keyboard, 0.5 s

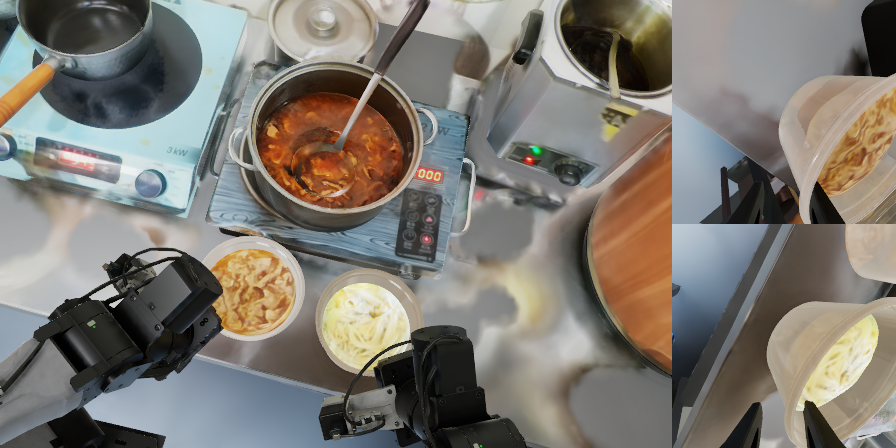R 175 787 126, -15 89 42, -30 -45 84, 32. L -70 793 186, 30 90 30, 66 -43 62, 33. Camera 872, 12 91 39, 99 -13 0

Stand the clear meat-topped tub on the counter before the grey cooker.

R> d5 r70 s18 L> a13 r71 s12
